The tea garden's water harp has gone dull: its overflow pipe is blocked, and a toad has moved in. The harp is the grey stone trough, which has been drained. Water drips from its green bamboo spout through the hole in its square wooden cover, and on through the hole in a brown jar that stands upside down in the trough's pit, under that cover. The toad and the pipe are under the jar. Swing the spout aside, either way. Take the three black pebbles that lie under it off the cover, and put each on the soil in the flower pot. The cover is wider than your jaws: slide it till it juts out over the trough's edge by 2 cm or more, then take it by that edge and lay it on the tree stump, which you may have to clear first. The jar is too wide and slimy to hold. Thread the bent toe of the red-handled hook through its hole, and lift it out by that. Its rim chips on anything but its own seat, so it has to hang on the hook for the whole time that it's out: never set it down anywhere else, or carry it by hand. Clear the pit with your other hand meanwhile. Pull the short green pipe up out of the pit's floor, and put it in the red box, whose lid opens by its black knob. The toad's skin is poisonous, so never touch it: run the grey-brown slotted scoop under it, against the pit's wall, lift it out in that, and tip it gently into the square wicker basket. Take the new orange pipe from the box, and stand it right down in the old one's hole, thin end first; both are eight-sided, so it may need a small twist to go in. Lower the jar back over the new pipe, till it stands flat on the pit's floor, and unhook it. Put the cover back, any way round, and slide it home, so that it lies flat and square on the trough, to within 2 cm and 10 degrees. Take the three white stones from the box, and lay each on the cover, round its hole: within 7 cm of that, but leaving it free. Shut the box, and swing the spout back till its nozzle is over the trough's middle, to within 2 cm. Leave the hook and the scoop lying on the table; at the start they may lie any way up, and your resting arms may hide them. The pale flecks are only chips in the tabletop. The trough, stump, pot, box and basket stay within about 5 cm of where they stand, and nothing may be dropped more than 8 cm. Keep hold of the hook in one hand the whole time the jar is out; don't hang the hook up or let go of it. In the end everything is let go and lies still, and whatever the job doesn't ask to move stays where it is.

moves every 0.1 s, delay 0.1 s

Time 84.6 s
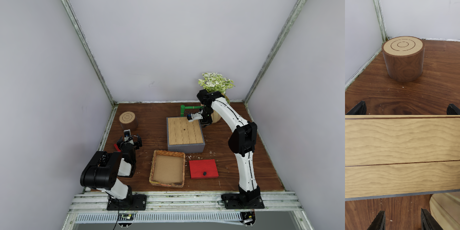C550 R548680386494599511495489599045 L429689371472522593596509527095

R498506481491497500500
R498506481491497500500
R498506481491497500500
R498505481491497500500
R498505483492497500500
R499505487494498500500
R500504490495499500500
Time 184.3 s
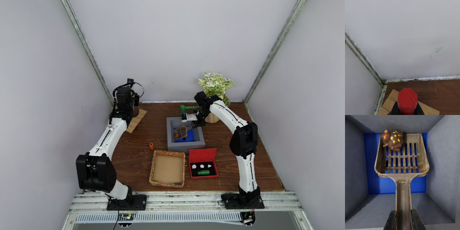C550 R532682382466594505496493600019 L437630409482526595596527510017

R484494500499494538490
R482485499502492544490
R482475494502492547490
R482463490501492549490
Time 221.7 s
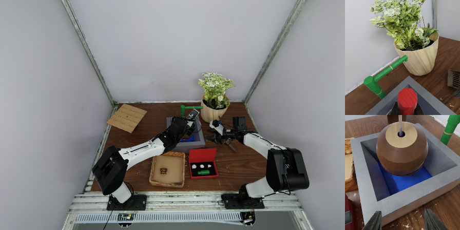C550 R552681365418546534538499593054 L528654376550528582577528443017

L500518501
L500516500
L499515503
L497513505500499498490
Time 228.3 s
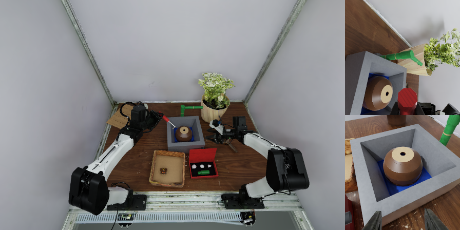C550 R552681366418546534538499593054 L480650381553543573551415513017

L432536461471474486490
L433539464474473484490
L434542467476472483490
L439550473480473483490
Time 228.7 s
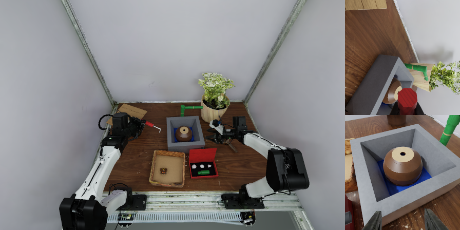C550 R552681366418546534538499593054 L452655370534551579529415543017

L444554477485474484490
L453564482489478486490
L459567487493481487490
L464573488493482488490
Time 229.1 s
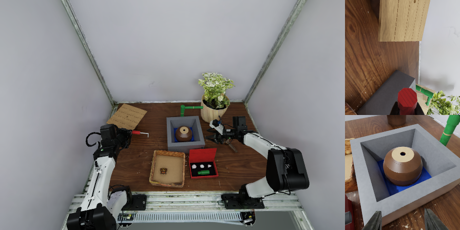C550 R552681366418546534538499593054 L433672362518558579505419558017

L465576486493482489490
L474580483484484489490
L481582480475487489490
L493569484468492490490
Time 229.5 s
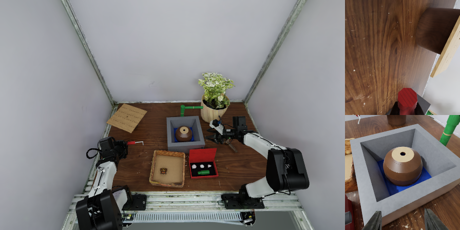C550 R552681366418546534538499593054 L424696357511568572488429569017

L498561484464495492490
L501541492470497494490
L502528496477498495490
L504524492481498495490
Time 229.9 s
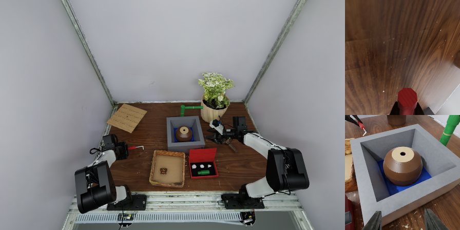C550 R552681366418546534538499593054 L422708358514584553484449584017

L504523489483498495490
L504521486485497495490
L504518485488497496490
L505516484490497496490
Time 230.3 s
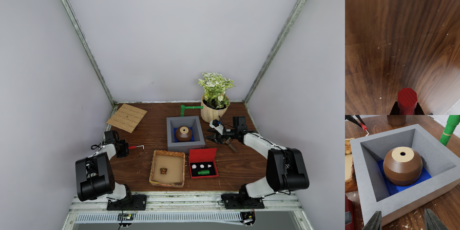C550 R552681366418546534538499593054 L422710359515587547483455588017

L505515485491498496490
L505515485491498496490
L505515485491498496490
L505515486491498496490
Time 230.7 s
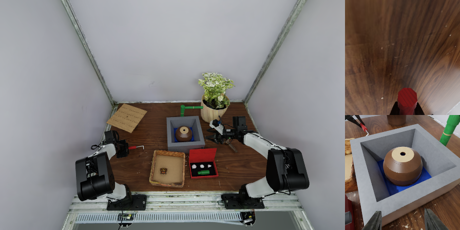C550 R552681366418546534538499593054 L422710359515587546483456588017

L504514486492498496490
L504514486492498496490
L504514487492498496490
L504514487492498496490
L504514487492498496490
L504514487492498496490
L504514487492498496490
L504512488493498497490
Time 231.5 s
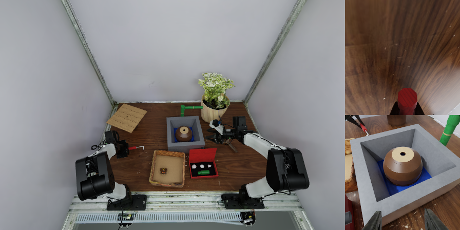C550 R552681366418546534538499593054 L423712358516588544482459589017

L503508491495498498490
L502505494497499498490
L502504495
L501504495
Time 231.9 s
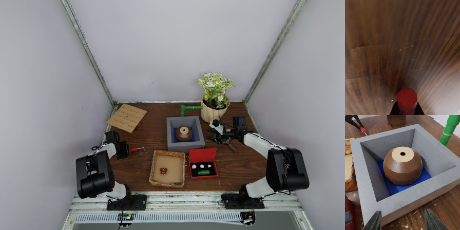C550 R552681366418546534538499593054 L423713356516589542481461590017

L501504496
L501504496
L501504496
L501504496
L501504496
L501504496
L501503496
L501504496
L501503497
L501503497
L501503497
L501503497
L501503497
L501503497
L500503497
L500503497
L501502497
L501502497
L501502497
L501502497
L501502497499500500540
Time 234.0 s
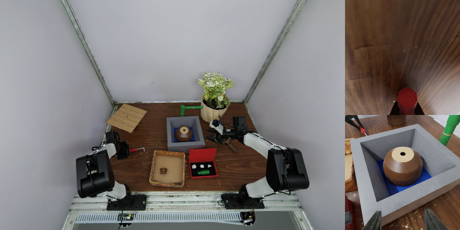C550 R552681366418546534538499593054 L423714356517590541480462591017

L501502497499500500540
L501502497499499500540
L501502497499499500514
L501504494498499499509
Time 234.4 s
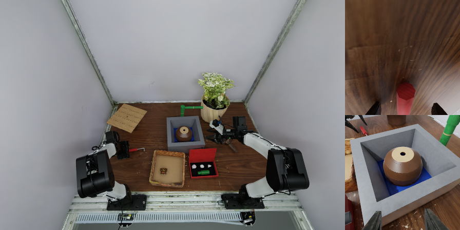C550 R552681366418546534538499593054 L423713357516589543480460590066

L502505492497500499500
L502505491496500499500
L503506491496500499500
L503506491496500499500
L503493491496500499500
L504481490496500498500
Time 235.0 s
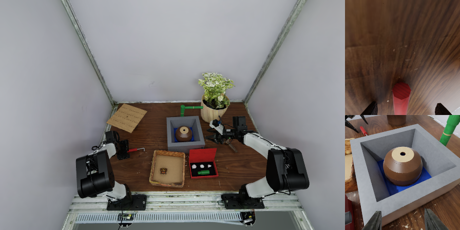C550 R552681366418546534538499593054 L423713357516589543480460590069

L497461506511499498500
L490443525528498499500
L484441533540498501500
L481446533546498502500
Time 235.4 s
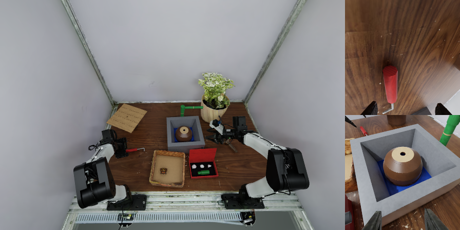C550 R552681366418546534538499593054 L420700361514580558478446581069

L484459526543500503500
L485460524541502504500
L486456525540504507500
L487453523539505509500
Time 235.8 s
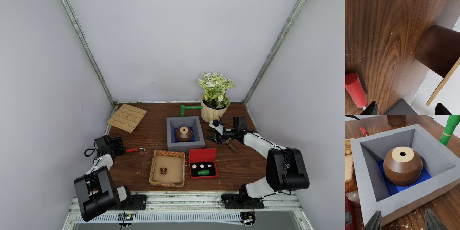C550 R552681366418546534538499593054 L416695364512560579476425561069

L489455521537506511500
L490460517534507511500
L491462515532507512500
L492461512531506512500
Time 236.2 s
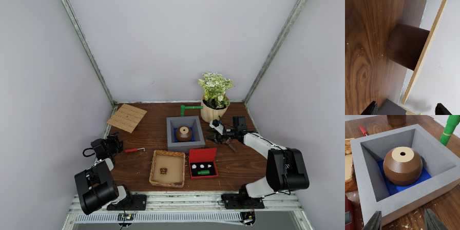C550 R552681366418546534538499593054 L411688369510537592483409538069

L494460511530507514500
L495460509530508515500
L494473508524507513500
L494487507519505510500
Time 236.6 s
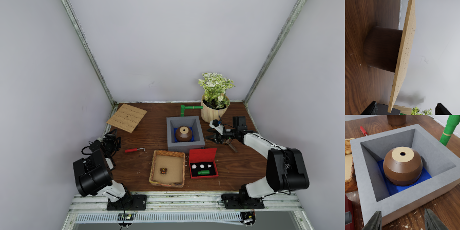C550 R552681366418546534538499593054 L408683373513516598492402517069

L499497515514504508500
L502501525512504507500
L504496530511503507500
L506492531510502506500
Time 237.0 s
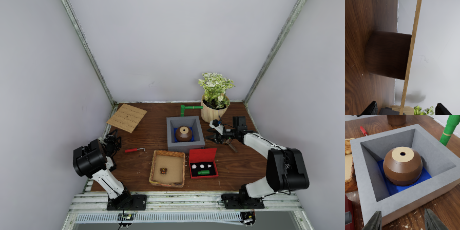C550 R552681366418546534538499593054 L408690379517513598494401514069

L505488528509500506500
L502488527508499505500
L501490525507498504500
L500492522505498503500
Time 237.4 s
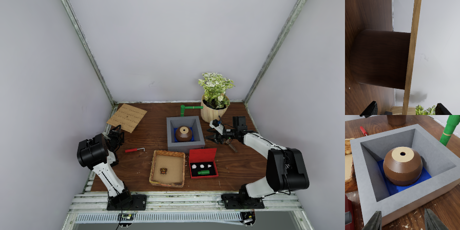C550 R552681366418546534538499593054 L410690387518509598497401510069

L500493517505498502500
L500493513504498502500
L499496508503499502500
L500495505503499502500
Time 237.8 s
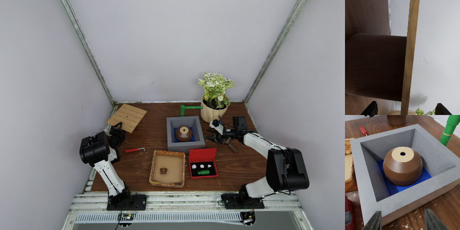C550 R552681366418546534538499593054 L410690392517508598498400508069

L499495503503499502500
L500495502503499502500
L500495502503500501500
L501495502503500501500
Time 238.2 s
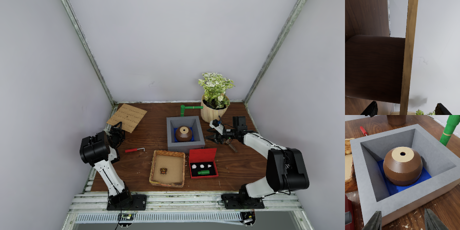C550 R552681366418546534538499593054 L410690392516508598498400508069

L501495502503500502500
L501494502503500502500
L501494502503500502500
L501494502503500502500
L501494502503500502500
L501494502503500502500
L500494502503500502500
